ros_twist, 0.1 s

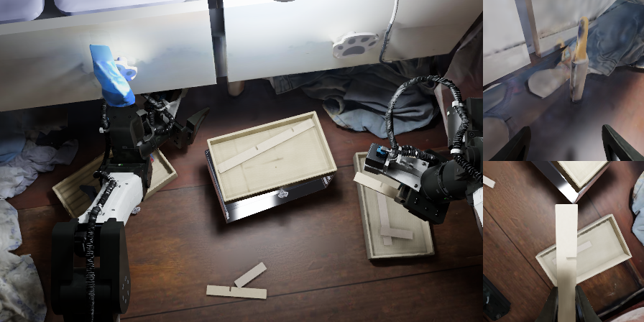R 303 -275 205, 13 21 -97, 83 -56 -1, 17. L 587 68 86, 64 -72 -29, -75 -67 1, 70. Camera 143 26 967, 32 -5 -95, -14 -99 0

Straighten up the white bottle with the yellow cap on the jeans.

right_twist: {linear: {x: 0.000, y: 0.000, z: 0.000}, angular: {x: 0.00, y: 0.00, z: 0.00}}
right_gripper: {position: 0.011}
left_twist: {linear: {x: -0.075, y: 0.115, z: 0.028}, angular: {x: 0.07, y: 0.03, z: 0.04}}
left_gripper: {position: 0.070}
